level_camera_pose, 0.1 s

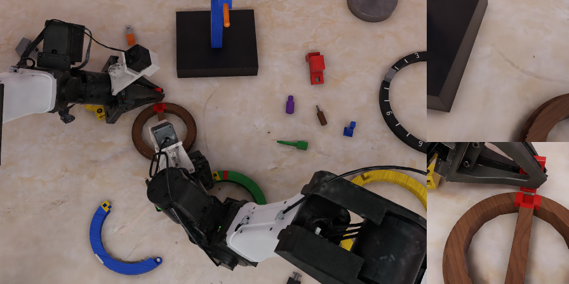R -80 816 316, -38 48 79, 90 2 43, 0. L -103 815 433, 85 50 18, 21 0 -98, 5. Camera 845, 0 92 39, 100 0 0
R480704329462548579590502543000 L474704358585550518521500402005

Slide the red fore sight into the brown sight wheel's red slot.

R482707328465552578591499542000 L474703358585550517520499402000
